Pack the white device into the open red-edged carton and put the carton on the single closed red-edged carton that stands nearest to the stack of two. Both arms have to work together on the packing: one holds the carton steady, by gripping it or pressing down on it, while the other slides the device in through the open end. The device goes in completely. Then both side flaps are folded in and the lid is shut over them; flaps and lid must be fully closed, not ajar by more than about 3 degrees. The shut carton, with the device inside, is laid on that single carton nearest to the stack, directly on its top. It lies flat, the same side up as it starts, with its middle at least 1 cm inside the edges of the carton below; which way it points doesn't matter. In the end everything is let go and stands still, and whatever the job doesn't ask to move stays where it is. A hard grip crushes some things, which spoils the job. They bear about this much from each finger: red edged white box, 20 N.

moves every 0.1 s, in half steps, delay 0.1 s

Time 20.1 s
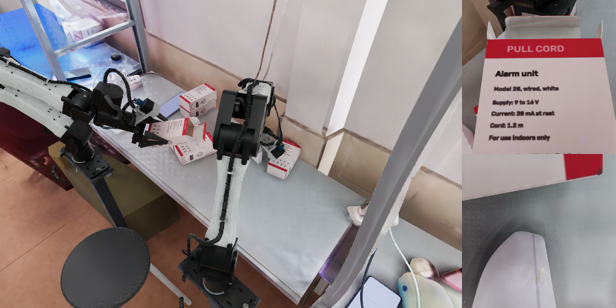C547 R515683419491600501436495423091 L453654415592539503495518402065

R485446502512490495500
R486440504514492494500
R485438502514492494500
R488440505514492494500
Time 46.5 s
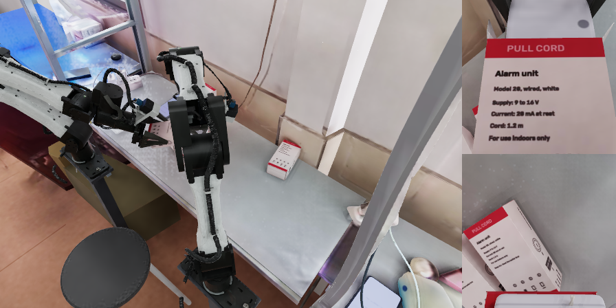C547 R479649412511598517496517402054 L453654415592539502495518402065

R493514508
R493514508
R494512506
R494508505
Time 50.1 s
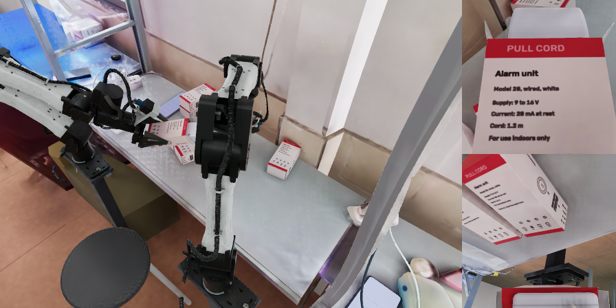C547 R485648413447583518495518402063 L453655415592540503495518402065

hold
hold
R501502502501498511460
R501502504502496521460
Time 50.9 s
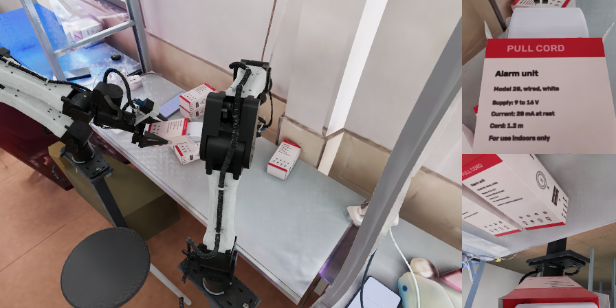C547 R486650413437576517494516402003 L453654415592539503495518402065

R472494502504494514500
R463496503503496509500
R456498507505498506500
R446502511
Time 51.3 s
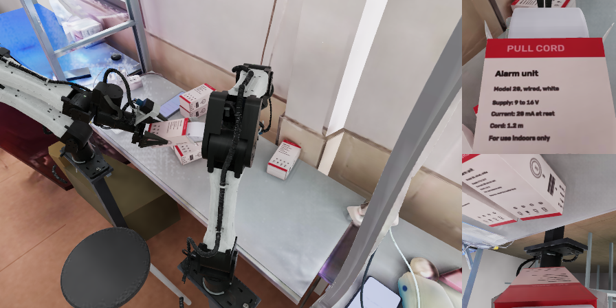C547 R484651412431571515494514401002 L453654415592539503495518402065

R440498517508500500500
R443490522511500499500
R458480523515502500500
R464476520515504500500
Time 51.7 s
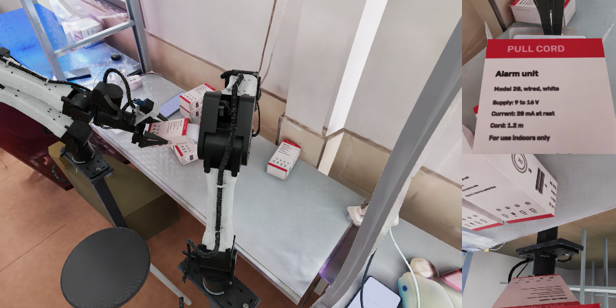C547 R477655412430571511496511401002 L453654415592539503495518402065

R468476517515504500500
R466472517515502498500
R466468517515500498500
R466470517515500498500
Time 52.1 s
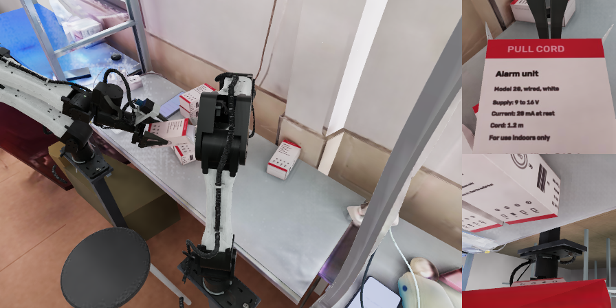C547 R474657413430571511495511401002 L453655415592540503495518402065

R468474515515502498500
R468474515515502498500
R468474515515500498500 L502496501
R473474515515500498500 L502496501
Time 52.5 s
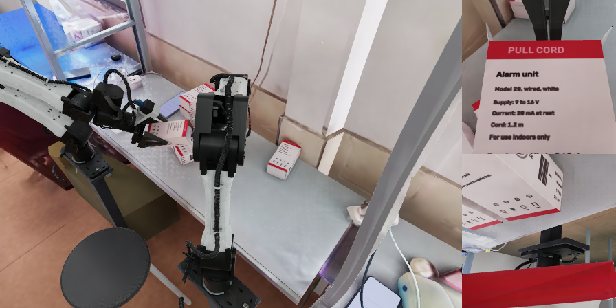C547 R471657413430571512494511401002 L452655415591541503495518402065

R477474514515500498500 L502494501
R484474512515500498500 L502494501
R484474512515498498500 L504494501
R484474512515498498500 L504494499
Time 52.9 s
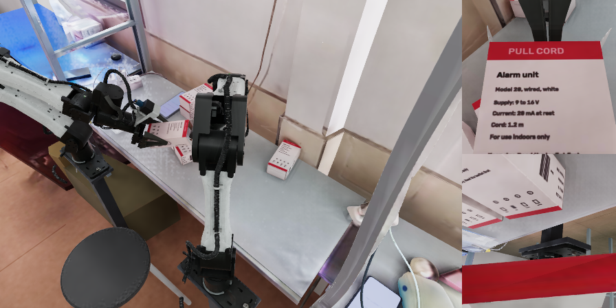C547 R470657414430571512494511401002 L452655415591541503495518402065

R484474512515498498500 L502494499
R484474512513498500500 L502494499
R489482509509500499500
R502490507 L498508501
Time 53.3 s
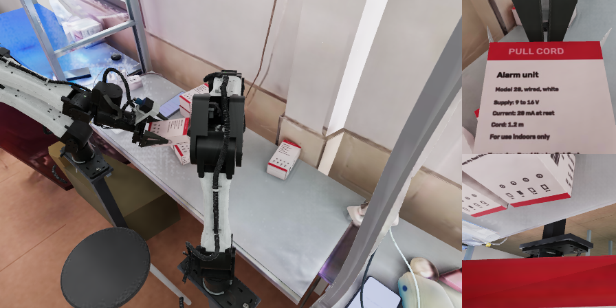C547 R467655414431571514495516401002 L453653415593538503496518402065

R505494506 L496512501
R505494504 L496512501
R503496503 L496512501
R503496503 L496512501
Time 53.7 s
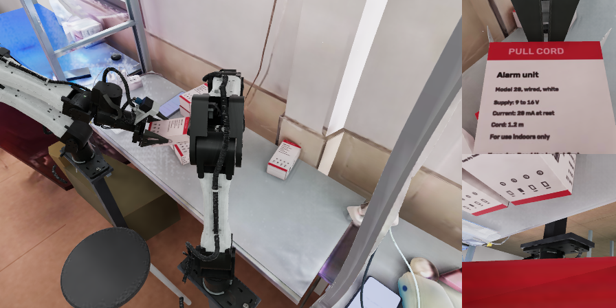C547 R467654414431571515495515401002 L453653415593537503496518402065

R503496503 L496512501
R504498501 L496512501
L496512501
L496512501
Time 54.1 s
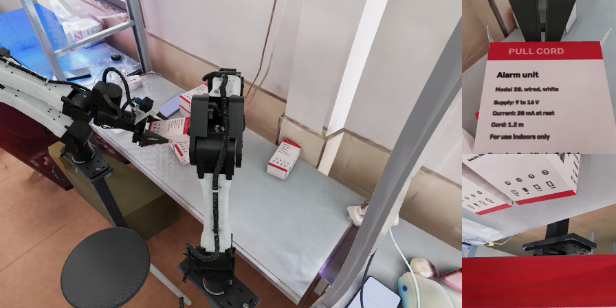C547 R467654415431571516494517402002 L453653415593537503496518402065

L496512501
L496512501
L496510501
L498508501
L498506501
R498496501 L500502500
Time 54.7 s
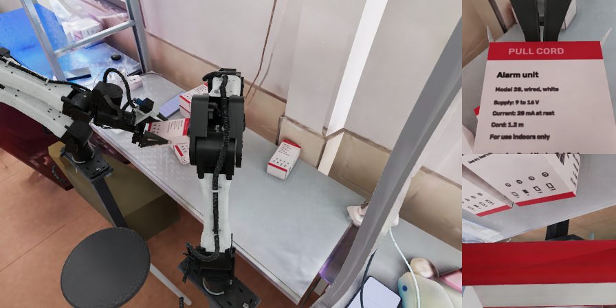C547 R468654415432571516494517402002 L453654415592539503495518402065

R498496501
hold
R509492499
R520486496
R530480492
R537480488
R535486481 L502494499
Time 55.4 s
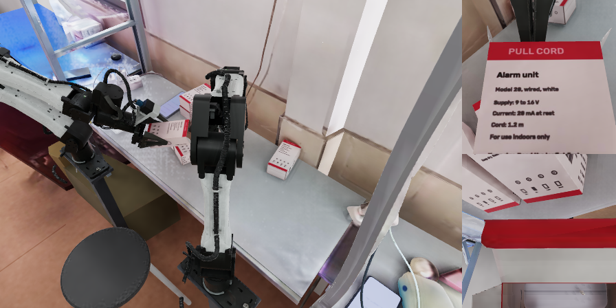C547 R470652416431570518494519402002 L452655415591540503495518402065

R528490477494496500500 L502494499
R520496477494496500500 L502494501
R517496478494496500500 L502494501
R517498480492496500500 L502494499
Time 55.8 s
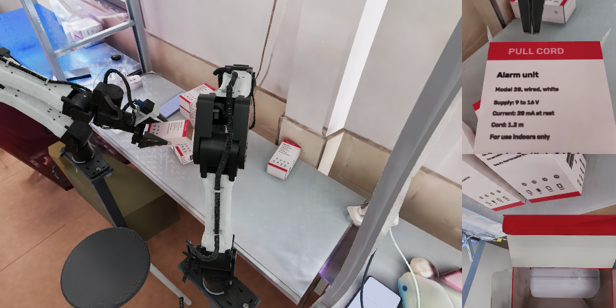C547 R474650415431570519494520402002 L452655415591540503495518402065

R518494482494498500500 L502494499
R520496483492498500500 L502494501
R516502482491498501500 L502494501
R510504482491498501500 L502494499
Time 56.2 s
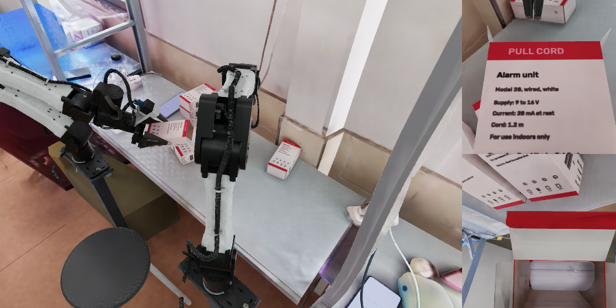C547 R477648415431570519494521402002 L452655415591540503495518402065

R505510485491498501500 L502494499
R502510486489498501500 L502496501
R502510486490498499500
R502510486490498499500
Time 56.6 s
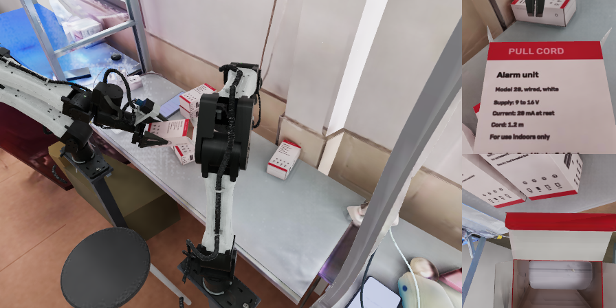C547 R477647414431570519494521402002 L453654415592539503495518402065

R504512489492498500500
R504512493494500500500
R505512497
R502510501
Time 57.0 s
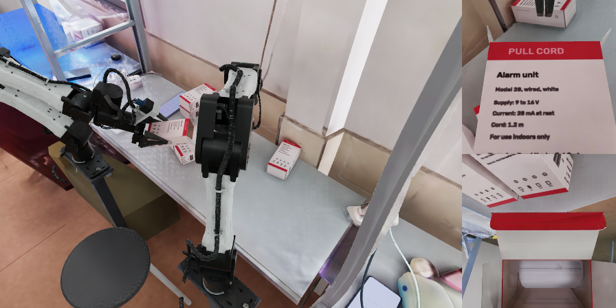C547 R477647413430570517495519402002 L453654415592539503495518402065

R500510500
R500510500
R499510502
R500510500
R500506500
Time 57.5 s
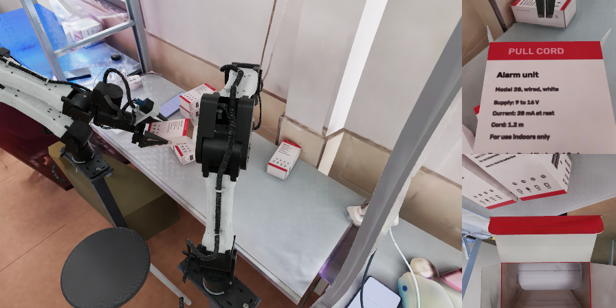C547 R478648413430570516495518402002 L453654415592539503495518402065

hold
hold
R500506500500500500540
R500508500499500502540
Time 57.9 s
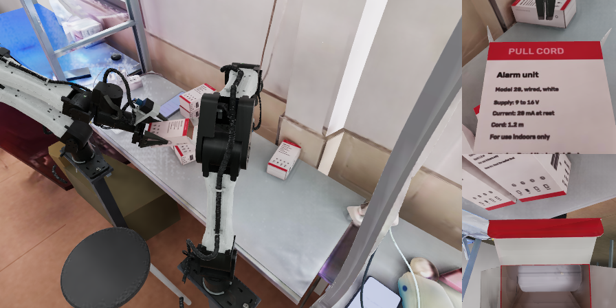C547 R478648413430570516495518402011 L453654415592539503495518402065

R501510498500498506540
R499512498500498508540
R499512498500498508540
R496508499501498509523
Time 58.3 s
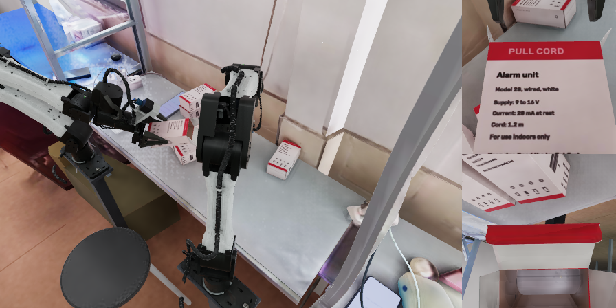C547 R478649413430569516495517402078 L453654415592539503495518402065

R496504499502500507508
R496502499502500507500
R498500501503500505500
R497498503505500506500
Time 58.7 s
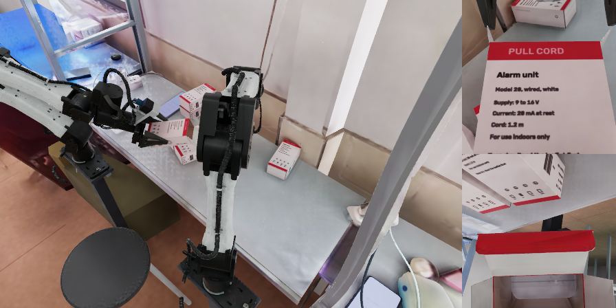C547 R478650412429569515495516401093 L453654415592539503495518402065

R493500504
R488500505
R483498507
R477498508
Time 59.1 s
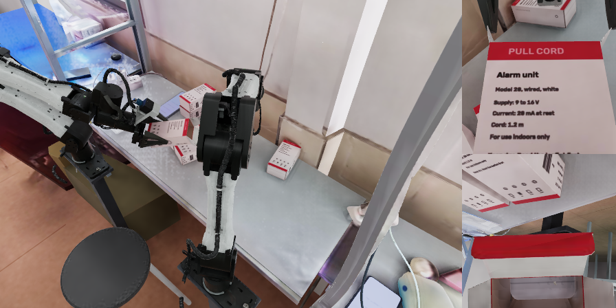C547 R477651412427567515494516401093 L453654415592539503495518402065

R479496506
R474494504
R472492504
R474490503
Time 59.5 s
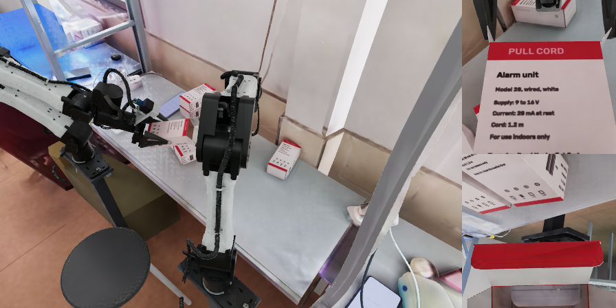C547 R476652413427567515494516401093 L453654415592539503495518402065

R474488503
R476484503
R480482502
R485480502
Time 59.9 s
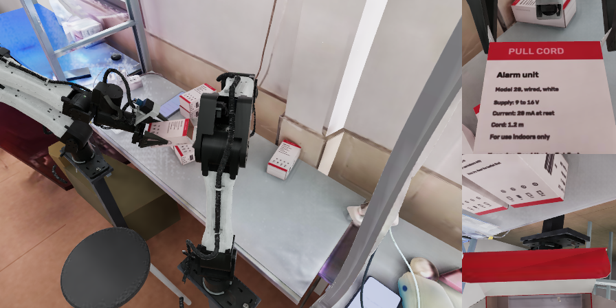C547 R474654413427567515494515401093 L453654415592539503495518402065

R487480500
R487480500
R487480500
R490478499
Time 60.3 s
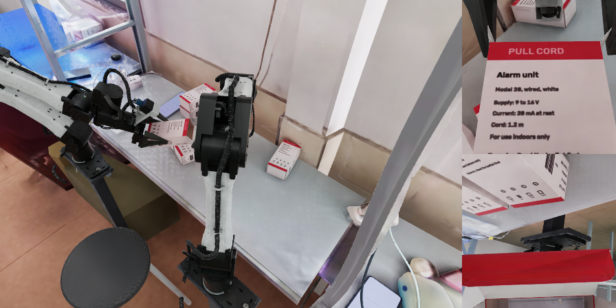C547 R473654413427567515494515401093 L453654415592539503495518402065

R494482500
R498488499
hold
hold
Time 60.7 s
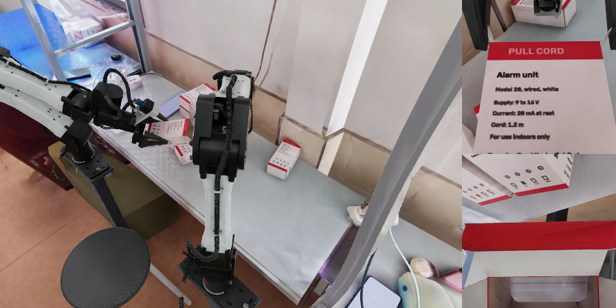C547 R472651413427567517494518402093 L453654415592539503495518402065

hold
R500502500500500500460
R500502500500500500460
R500502500498500499460
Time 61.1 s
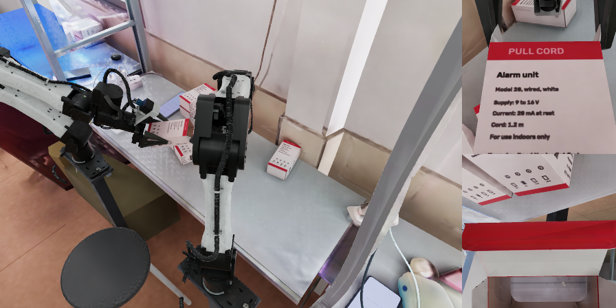C547 R472651413427567517494518402064 L453654415592539503495518402065

R500502500498500499465
R500500500500500500475
R502500501498500499491
hold
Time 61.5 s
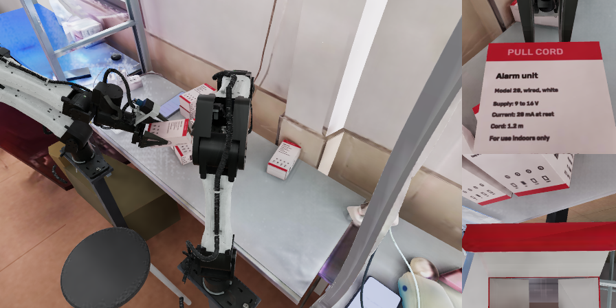C547 R472651413427567517494518402019 L453654415592539502495518402065

hold
hold
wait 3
R499502502
R495504503
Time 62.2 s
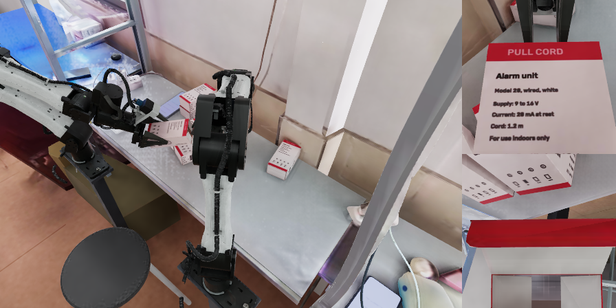C547 R472651413427567517494518402018 L453654415592539502495518402065

R493506504
R486510504
R484512505
R488512507
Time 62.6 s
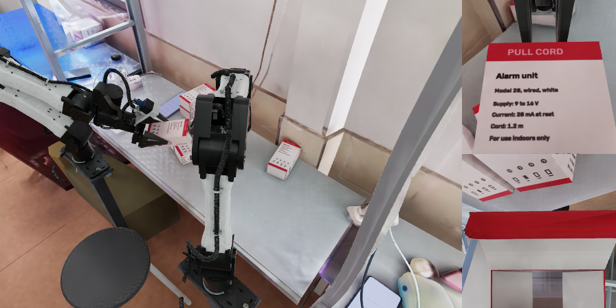C547 R471650413427567516494518402018 L453654415592539502495518402065

R492512506
R492510506
R492510506
R491510508
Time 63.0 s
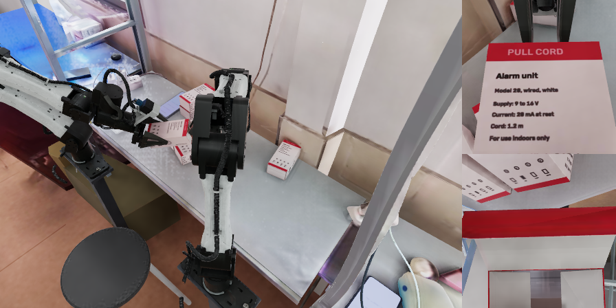C547 R470650413428567516493516402018 L453655415592539502495518402065

R491510508
R494510506
R494508506
R493508504 L502496499
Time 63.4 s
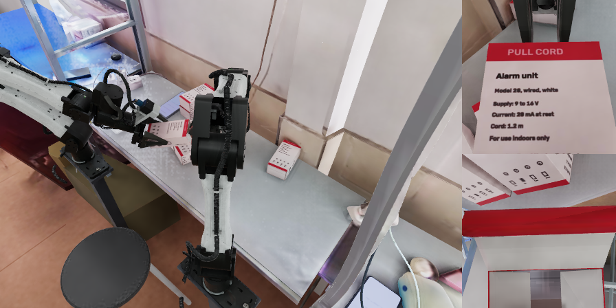C547 R470651413428568516493516402018 L453655415592540503495518402065

R493508502 L502496499
R494506500 L502496499
R494504500 L502494499
R494502498 L502492499
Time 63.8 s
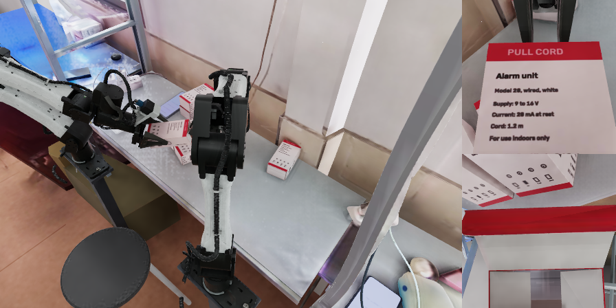C547 R470651414428568516494517402018 L452656416591541504496519402065

R494500498 L502492499
R496500499 L502490499
R496498499 L505490497
R496498499 L503490497
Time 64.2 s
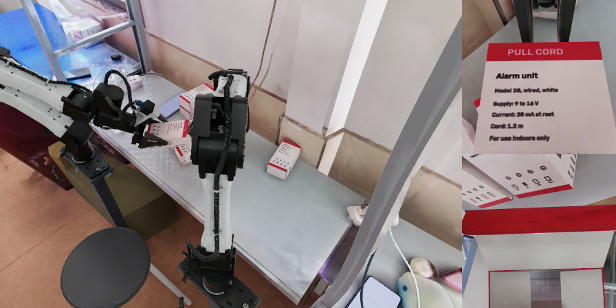C547 R470652414428568516494517402018 L452656416591541504496519402065

R514494496501498504500 L503490497
R533488495500498506500 L504490499
R559482493501498511500 L504490499
R584474492501498509500 L504490499
R598474486501498509500 L503494497
R601474479500498506500 L497506497
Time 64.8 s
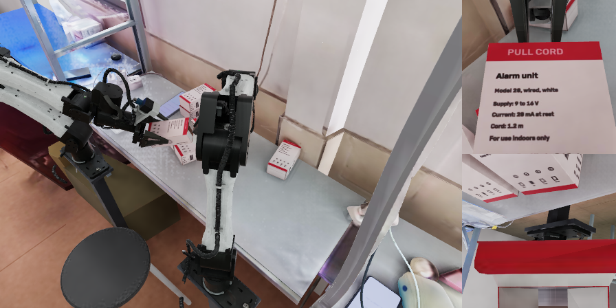C547 R475651416424563516494518402018 L453654415593537503496518402065

R579492474495496509500 L496510501500500506500
R563506473495494511500 L496512501500500506500
R549520475495494511500 L496512501500500506500
R546524479495496511500 L494512498500500506500
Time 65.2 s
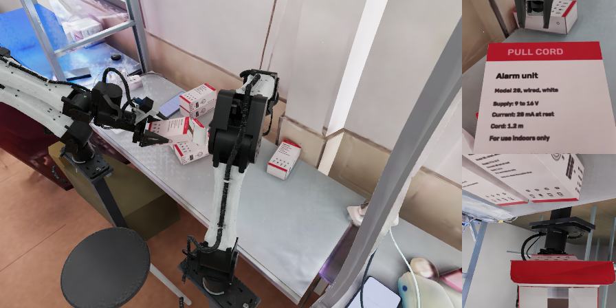C547 R485652416420558516494519402018 L453653415593537503496518402065

R540528485498498508500 L496510501500500506500
R535534488498500506500 L496508501
R530538490 L498504501
R527548494
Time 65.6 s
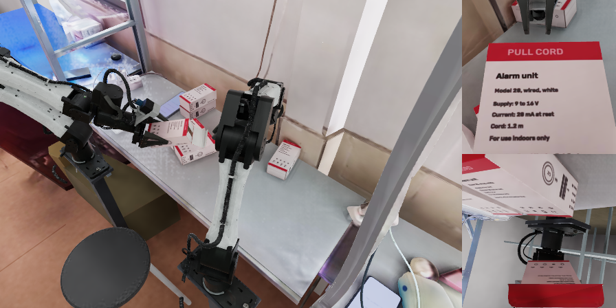C547 R487658416417553514495518402018 L453655415592539503495518402065

R516544496 L502496501
R503536497499502498500 L502494501
R490520497 L502494501
R486510498 L502494499
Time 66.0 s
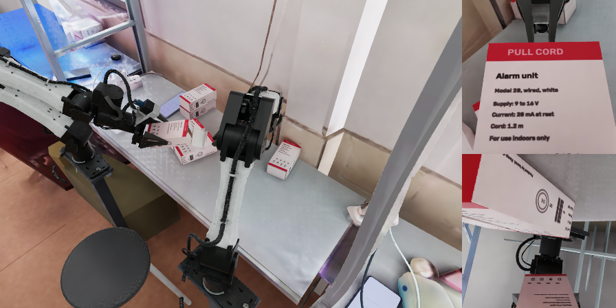C547 R486665416416552514495518402018 L453655415592540503495518402065

R486502498 L502494499
R494494498499504496500 L502494501
R509488499499506496500 L502494501
R509484497499506496500 L502494501
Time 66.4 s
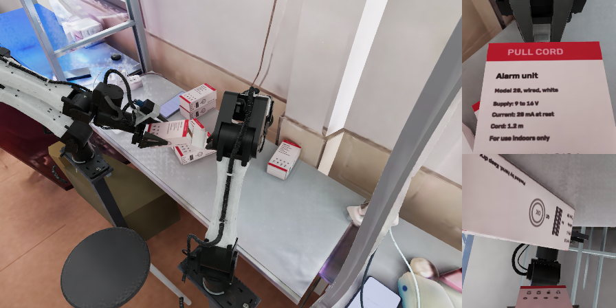C547 R480669416415551512496517402018 L453655415592540503495518402065

R507482496500506494500 L501496498
R504482495500504494500
R501478496502504494500
R505474497504504495500
